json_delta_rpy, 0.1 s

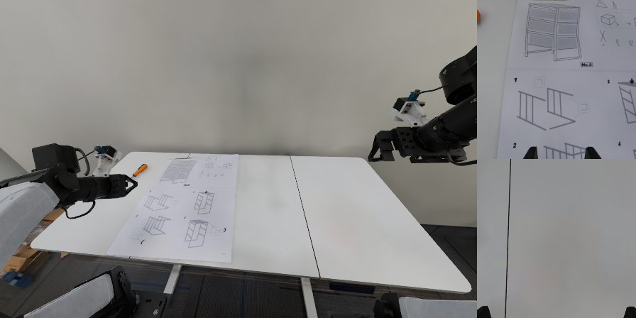R 282 -356 311, 48 -1 -88, -1 -100 1, 95. L 270 393 192, 74 -6 -67, 1 -99 10, 34. Camera -65 -14 567, 79 10 -61, 9 -100 -4

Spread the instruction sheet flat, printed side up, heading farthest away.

{"left": {"position": {"x": -2.4, "y": -1.1, "z": 1.0}}}
